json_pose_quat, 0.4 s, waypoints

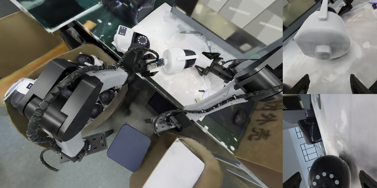R 297 -517 71, 87 34 -34, -36 0 -93, 93. L 312 -220 83, 15 -90 -42, -91 5 -42, 68. Camera 56 -6 558, 23 -18 -96, -26 -96 12
{"right": {"position": [0.297, -0.517, 0.071], "rotation": [0.494, -0.645, 0.506, -0.291], "gripper": 0.093}, "left": {"position": [0.312, -0.220, 0.083], "rotation": [0.242, 0.494, -0.681, 0.482], "gripper": 0.068}}

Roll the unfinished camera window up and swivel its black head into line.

{"right": {"position": [0.298, -0.509, 0.075], "rotation": [0.513, -0.638, 0.492, -0.298]}, "left": {"position": [0.318, -0.226, 0.095], "rotation": [0.234, 0.487, -0.674, 0.504]}}
